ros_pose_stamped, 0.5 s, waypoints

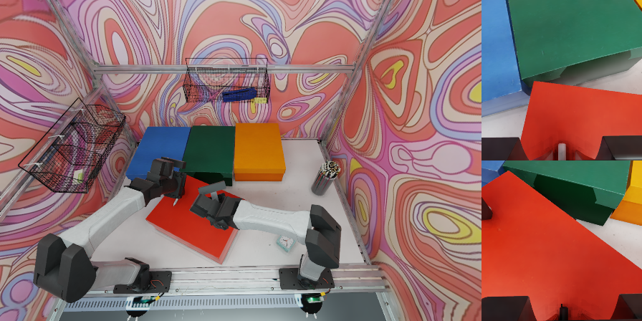R 202 22 132, 63 17 -76, 29 -96 3, 26. L 309 194 136, 61 -19 -77, -30 -95 0, 27. Camera -123 -52 866, 64 -2 -77, -2 -100 0
right_pose: {position: {x: 0.2023, y: 0.0215, z: 0.1318}, orientation: {x: -0.927, y: -0.144, z: -0.343, w: 0.038}}
right_gripper: {position: 0.0263}
left_pose: {position: {x: 0.3086, y: 0.1942, z: 0.1356}, orientation: {x: 0.930, y: -0.143, z: 0.334, w: 0.053}}
left_gripper: {position: 0.0272}

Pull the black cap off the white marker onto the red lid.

right_pose: {position: {x: 0.2015, y: 0.0236, z: 0.1338}, orientation: {x: -0.928, y: -0.144, z: -0.342, w: 0.043}}
right_gripper: {position: 0.0243}
left_pose: {position: {x: 0.3085, y: 0.1942, z: 0.1354}, orientation: {x: 0.930, y: -0.143, z: 0.334, w: 0.053}}
left_gripper: {position: 0.0243}
